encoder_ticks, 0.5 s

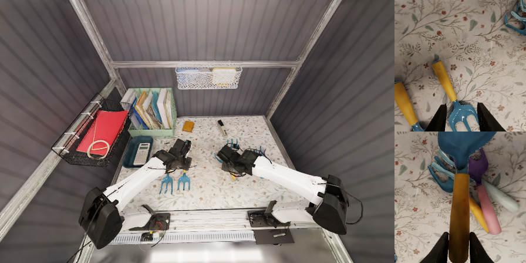R joints 46 83 62 -54 19 62, 240 -124 120, 39 -3 -92, -27 -96 -8, 24. L joints -34 78 57 -42 -3 -9, 271 122 123, 38 -23 -89, -41 -91 6, 39. Camera -50 59 796, 63 -1 -78, -2 -100 -1
2576,2990,2754,1429,2262,2749,24,1656,2933,2696,1572,2019,1941,39

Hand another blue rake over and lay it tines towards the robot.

2483,2759,2533,1829,1805,2882,4,1717,2764,2536,1859,2350,2510,68
